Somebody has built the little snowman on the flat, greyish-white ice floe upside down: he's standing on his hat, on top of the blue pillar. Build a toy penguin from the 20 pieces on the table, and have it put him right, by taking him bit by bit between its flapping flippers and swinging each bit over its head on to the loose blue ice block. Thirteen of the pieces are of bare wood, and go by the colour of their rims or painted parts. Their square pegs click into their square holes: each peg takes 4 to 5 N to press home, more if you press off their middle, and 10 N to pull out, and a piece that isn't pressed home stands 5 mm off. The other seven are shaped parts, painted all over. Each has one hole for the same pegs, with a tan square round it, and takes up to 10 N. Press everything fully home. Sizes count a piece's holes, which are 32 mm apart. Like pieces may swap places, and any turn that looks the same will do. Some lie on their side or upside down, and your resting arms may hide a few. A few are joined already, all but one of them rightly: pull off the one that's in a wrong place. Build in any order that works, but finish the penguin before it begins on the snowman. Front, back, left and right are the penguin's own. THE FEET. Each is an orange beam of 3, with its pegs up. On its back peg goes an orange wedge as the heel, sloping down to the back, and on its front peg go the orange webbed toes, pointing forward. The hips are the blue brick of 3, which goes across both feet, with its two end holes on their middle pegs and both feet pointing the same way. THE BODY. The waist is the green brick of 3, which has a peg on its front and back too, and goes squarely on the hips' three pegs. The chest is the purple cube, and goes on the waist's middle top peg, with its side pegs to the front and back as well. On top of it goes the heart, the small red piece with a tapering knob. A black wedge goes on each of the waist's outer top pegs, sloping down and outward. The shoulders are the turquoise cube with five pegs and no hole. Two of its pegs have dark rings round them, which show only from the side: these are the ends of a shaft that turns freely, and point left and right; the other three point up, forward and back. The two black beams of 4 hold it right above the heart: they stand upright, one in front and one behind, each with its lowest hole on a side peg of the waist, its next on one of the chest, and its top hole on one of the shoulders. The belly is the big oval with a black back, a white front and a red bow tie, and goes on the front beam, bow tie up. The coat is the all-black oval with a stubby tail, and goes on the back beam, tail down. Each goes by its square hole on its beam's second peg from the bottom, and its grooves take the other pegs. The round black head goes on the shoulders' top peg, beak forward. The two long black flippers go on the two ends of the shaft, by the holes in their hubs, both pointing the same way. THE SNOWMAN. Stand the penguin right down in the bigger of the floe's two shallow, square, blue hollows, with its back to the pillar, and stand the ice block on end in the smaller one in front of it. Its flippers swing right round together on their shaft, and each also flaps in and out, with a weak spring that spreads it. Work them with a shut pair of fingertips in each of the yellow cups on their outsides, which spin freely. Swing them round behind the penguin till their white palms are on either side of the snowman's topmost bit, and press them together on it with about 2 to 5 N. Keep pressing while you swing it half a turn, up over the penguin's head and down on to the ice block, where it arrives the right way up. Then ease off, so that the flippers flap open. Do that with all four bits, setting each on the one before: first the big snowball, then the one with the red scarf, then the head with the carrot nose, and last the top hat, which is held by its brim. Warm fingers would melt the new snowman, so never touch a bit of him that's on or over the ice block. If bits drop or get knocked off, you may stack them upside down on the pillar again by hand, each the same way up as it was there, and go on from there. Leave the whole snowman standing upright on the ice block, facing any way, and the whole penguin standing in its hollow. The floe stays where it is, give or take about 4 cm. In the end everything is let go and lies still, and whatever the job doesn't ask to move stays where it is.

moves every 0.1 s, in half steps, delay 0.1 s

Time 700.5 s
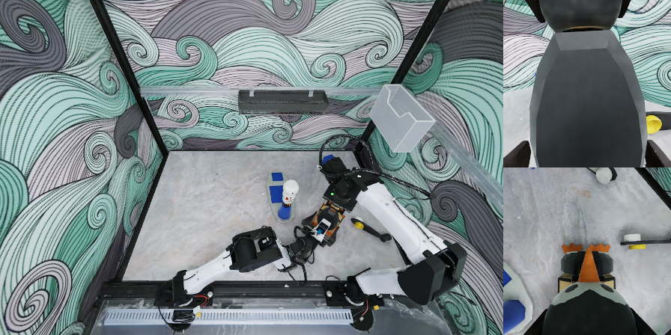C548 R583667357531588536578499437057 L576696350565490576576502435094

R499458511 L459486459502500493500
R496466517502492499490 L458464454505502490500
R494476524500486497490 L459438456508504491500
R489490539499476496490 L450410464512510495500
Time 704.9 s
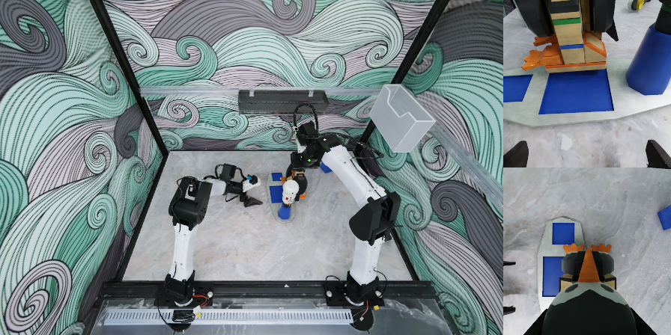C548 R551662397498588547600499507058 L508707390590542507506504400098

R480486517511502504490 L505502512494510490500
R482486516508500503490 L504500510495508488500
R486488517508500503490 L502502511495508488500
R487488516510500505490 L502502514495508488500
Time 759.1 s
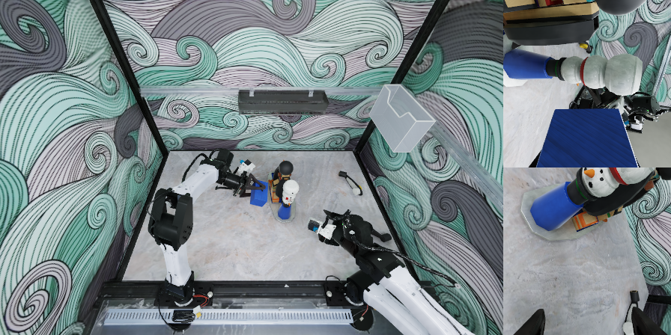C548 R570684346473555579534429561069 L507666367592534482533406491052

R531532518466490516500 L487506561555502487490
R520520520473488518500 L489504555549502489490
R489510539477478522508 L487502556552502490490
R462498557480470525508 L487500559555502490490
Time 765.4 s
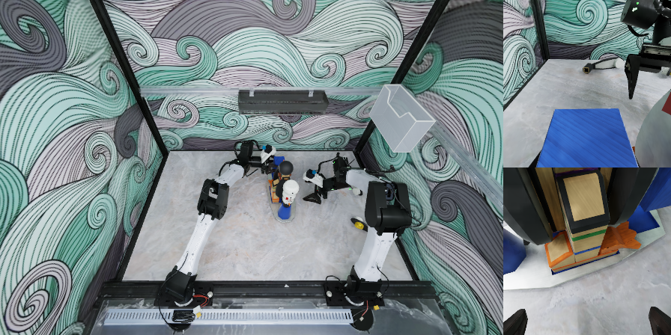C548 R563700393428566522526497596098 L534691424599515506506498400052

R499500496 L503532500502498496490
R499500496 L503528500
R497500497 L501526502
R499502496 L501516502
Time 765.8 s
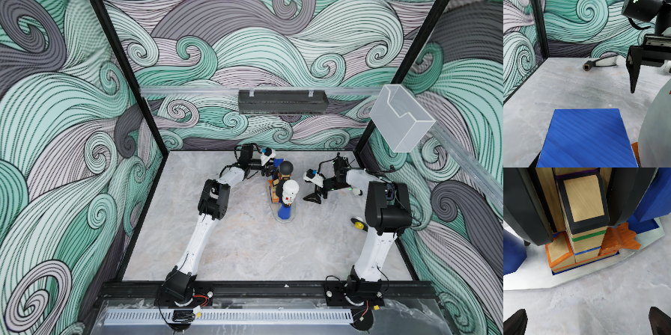C548 R563700393428565522526497596098 L534695423599514506507498400052

R499502496 L500514503
R499502496 L500516503
R499502496 L500516500
R499502496 L500520500
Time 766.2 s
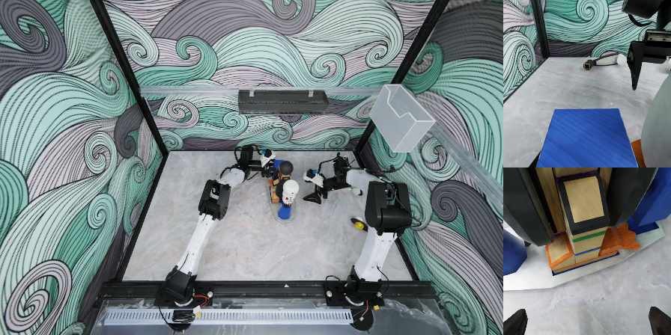C548 R563700393427565522526497596098 L534697423599513506507499400052

R499504496 L500520500
R500504497 L500516500
R500504497 L500514500
R500504497 L500508500
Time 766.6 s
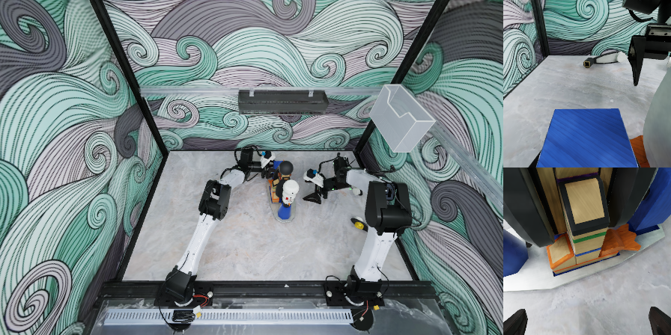C548 R563700392427565521526498596098 L534699423599513507507499400052

L498506501
L500506500
L500506500
L500506500
L498506501
L500506500
L500506500
L498506501
L500506500
L500506500
L500506500
L500506500
L500512500
L500516500497500503490
L500520500
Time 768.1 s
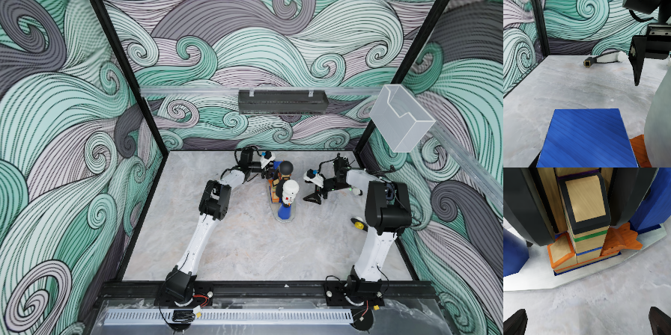C548 R563700392427565521526498596098 L535699423599513507507499400052

L500520500
L500516500
L500512500
L501506502
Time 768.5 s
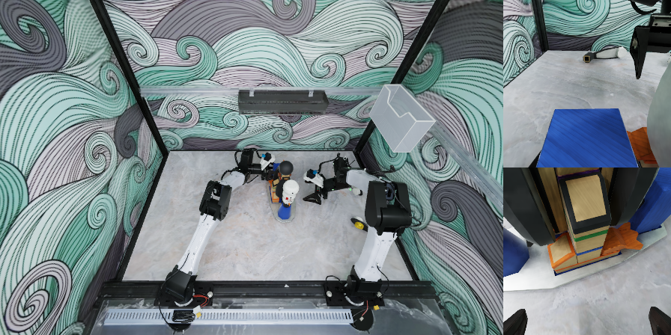C548 R563700392427565521526499596098 L534703423599514506507498400052

L501506502
L501506502
L500506500
L500506500
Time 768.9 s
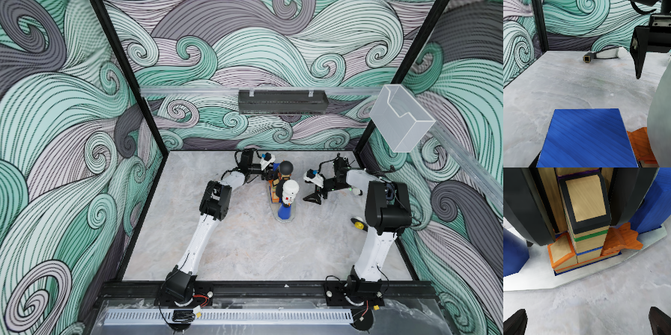C548 R563700392427565521526499596098 L534703423599514507507498400052

L500506500
L500506500
L500506500
L500506500
L500506500
L500506500
L500506500
L498506501
R509500495499502496500 L498504501496500501514
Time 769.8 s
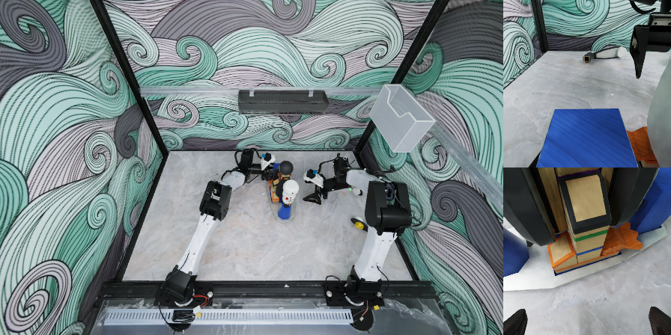C548 R563700392427565521526499596098 L535703423599514506507499400052

R516498488499504493500 L498504501496500501513
R542498472498510486491 L487502500496498501511
R564490461500514476491 L477496498
R580478455504518468484 L466492498
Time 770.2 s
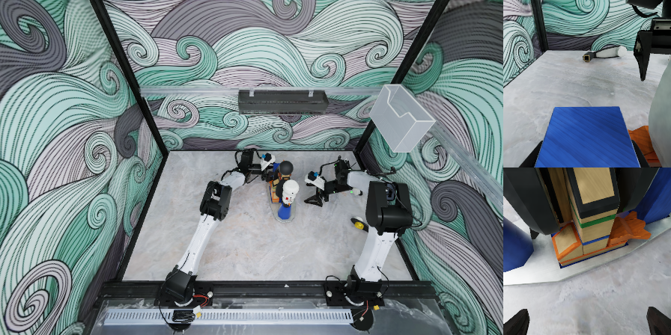C548 R566703388428566520529503596092 L535705423599514506507498400064

R585470458508518464489 L458476497
R585474458507516462494 L448470498
R587484454501514462488 L443464499
R587490451499514462489 L445456500
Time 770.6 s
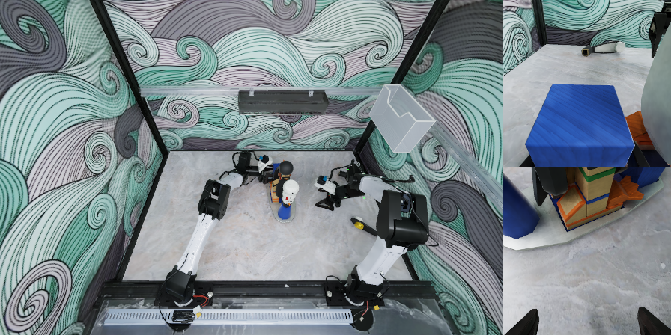C548 R578700381439575527539499592076 L530707422599515506507495400064

R589490447497514460494 L448448498506502498500
R564490461498510467500 L462444499507502496500
R565488462498508467489 L462438493507502496500
R571490457495508467489 L458432488507500496500
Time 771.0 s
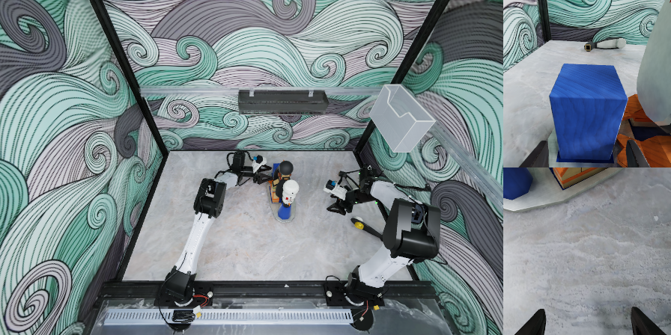C548 R589699374452583529546496589065 L524708422598516507508494401064

R583490446493510464494 L451428487507498496500
R568488457495508470500 L459426493510498496500
R566486457492508470489 L450420491512496495500
R570488450491508468489 L440418483512492495500
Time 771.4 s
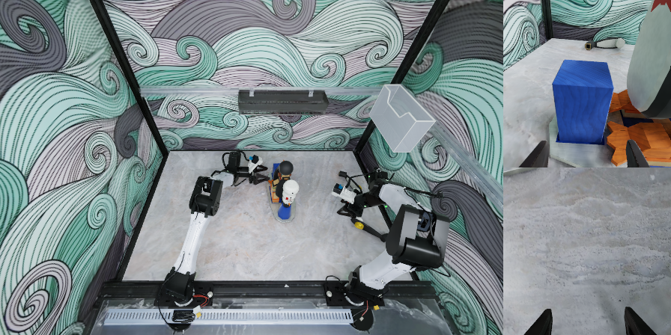C548 R599699368463588528551494586054 L518706420598517509511492401064

R581488441488510465494 L428418475512490495500
R566488454491506471500 L443418486513492494500
R564488452488504471488 L440414486515490495500
R569488448487504469488 L435418480513488497500
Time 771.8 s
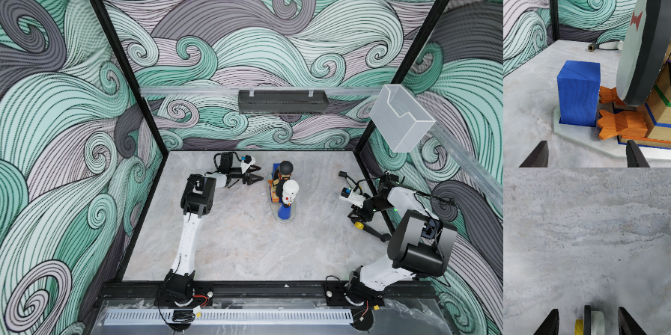C548 R608698362473593525555493583043 L509701417597517514516493402064

R582484442485506468494 L423420469510486496500
R569480454489504472500 L437424483512488495500
R567480455488504471500 L444424472511486498500
R571478454487504469500 L452430454508484501500
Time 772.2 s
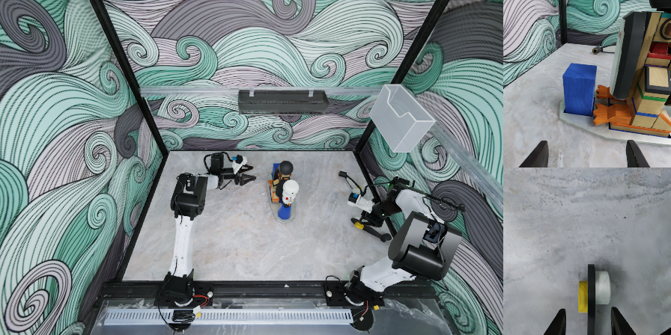C548 R618699354482597519559495581035 L499696413596516521522494403064

R577476455487504469500 L455432441504484502500
R568482465489502472500 L460428439508482503500
R551490477492500475500 L465430435507480505500
R540500482493498480500 L471440424505480506500
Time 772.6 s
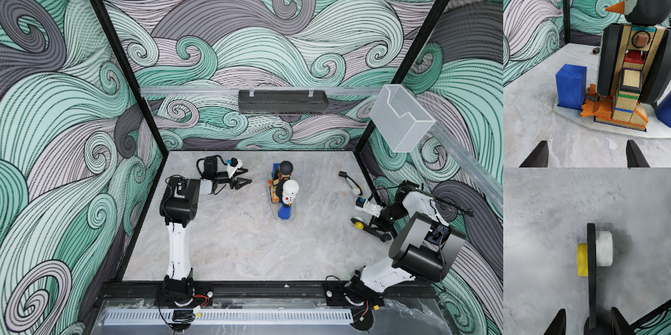C548 R626699348490599513562495579035 L494691403594519527529493404064

R531498487496498483500 L478450450505486503500
R525504492497498484500 L481454450504484505500
R520510496497496487500 L480460440502484506500
R517514498498498489500 L477460419499482508500
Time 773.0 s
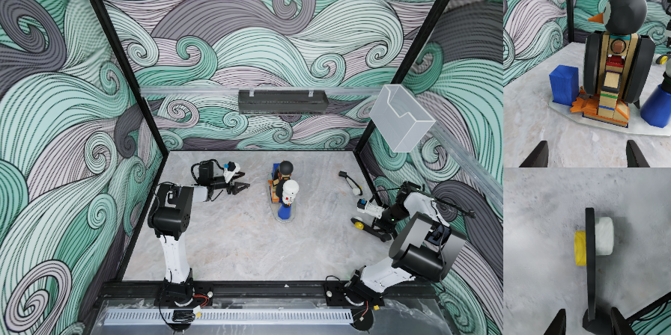C548 R628700347494599512562495579035 L491686393592522533535495407064

R517510498498498489500 L483458443502486506500
R517504498498498489500 L483462443501484504500
R517498498498498489500 L484474432495484507500
R517498498498498489500 L481478411492482509500
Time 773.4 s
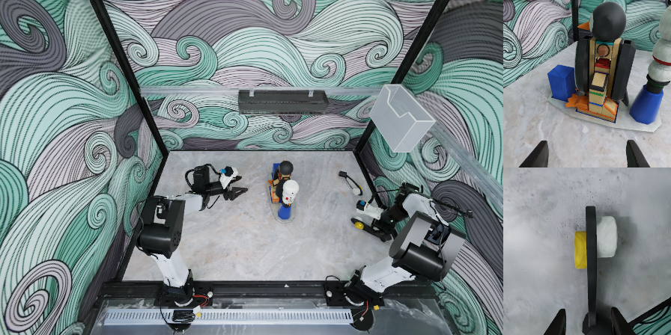C548 R628702347494599511562495579035 L489681383588525540542497409064

R516498497498498489500 L485474437497486505500
R516498497498498489500 L483476438497486505500
R515496495496498490500 L482488433491484508500
R513496497496498490500 L482492421488484508500
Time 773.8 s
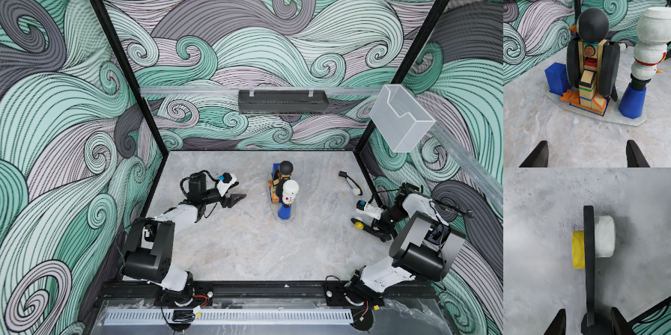C548 R628702347495599512561494579035 L487677373585528546548500412064

R513496497496498490500 L485486434491486505500
R515496495496498490500 L484494445491486505500
R515496495496498490500 L485506452487488506500
R515496495496498490500 L486506454488488505500
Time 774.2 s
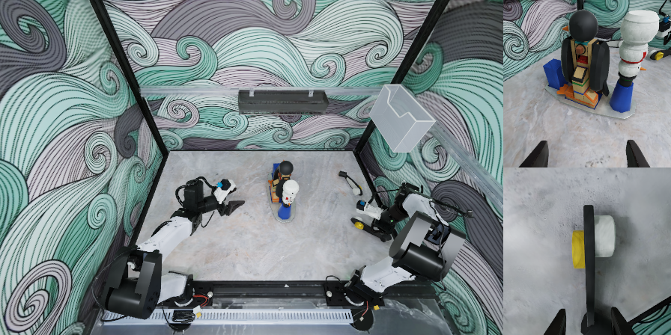C548 R628702347495599512561494579035 L485673364581530550552501414064

R513496497496498490500 L487504458490490504500
R513496497496498490500 L489506462491490502500
R513496497498498491500 L489508469490492501500
R515496495498498491500 L491506471491492502500
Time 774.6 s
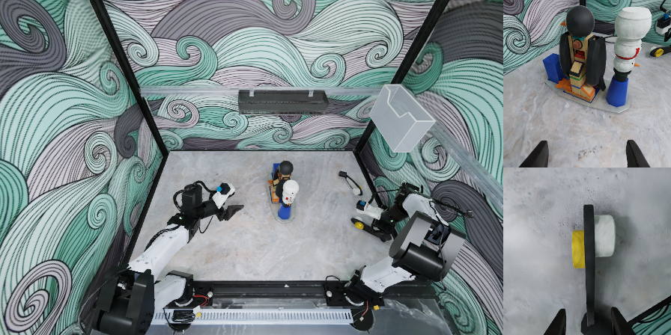C548 R628702347495599512561494579035 L484672359579533552555501416064

R515496495498498491500 L492504472493494501500
R513496497498498491500 L491504471493494501500
R513496497498498491500 L491504474494494500500
R513496497498498491500 L492506478494494500500
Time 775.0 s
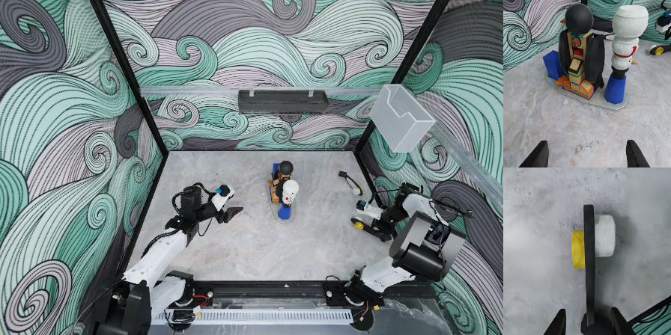C548 R628702347495599512561494579035 L484672356577535553557501418064

R513496497498498491500 L496508483494496500500
R513496497498498491500 L495508485494496500500
R511496498498498491500 L495506488
R510496499499498493500 L495504488
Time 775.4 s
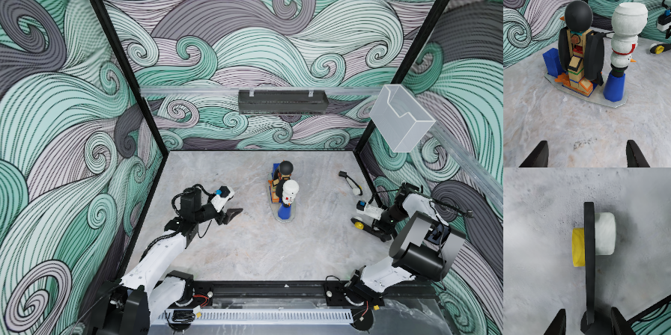C548 R629702347496599511561494579035 L483672355576536554557500418064

R508496501500498494500 L496502490
R504494502 L496502490
R504494502 L496500490
R504494502 L496500490
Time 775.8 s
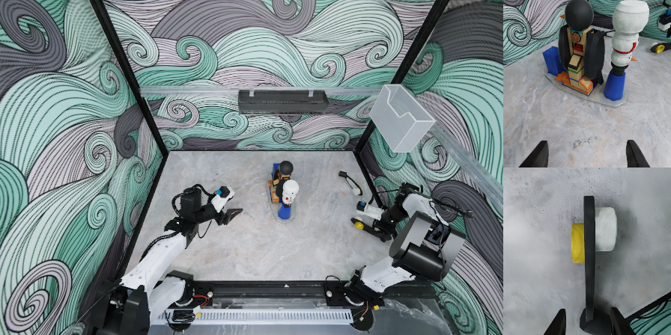C548 R630702346497599510560494579035 L483673355576537554558500418064

R504496502 L496500490
R503496503 L496500490
R503494503 L496500490
R503496503 L496502490
R504496502 L498502494
R504494502 L497504497
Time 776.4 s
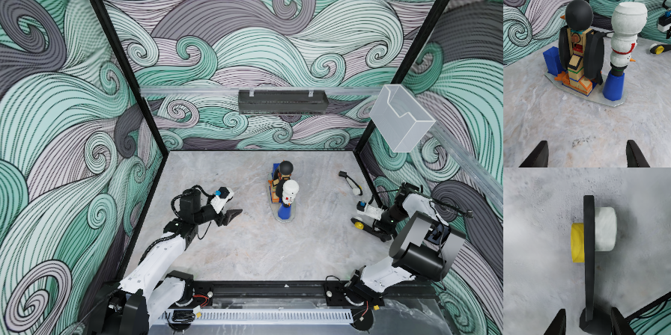C548 R630702346497599510560493579035 L483672354576536554558499419064

R503494503 L499502498
R503494503
R503504503
R503514503
R503530503
R501540504
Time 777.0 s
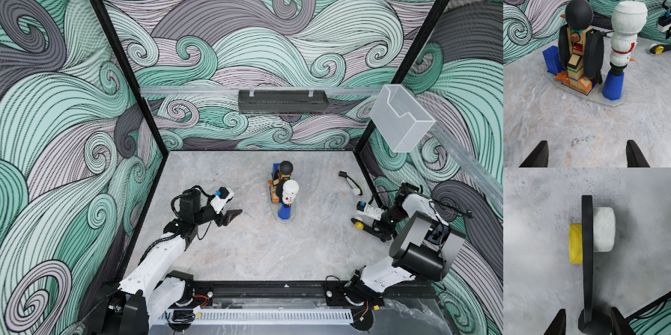C548 R630702347498599511560493579035 L483672353576537554558499419064

R502536506500498497500
R505530509
R506522510
R505522509
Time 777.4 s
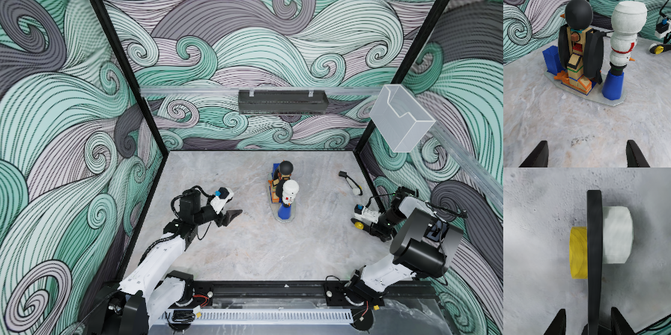C548 R630709346498599510560494579035 L483672353576537554558499419064

R502518506
R501518504
R501518504
R501520504
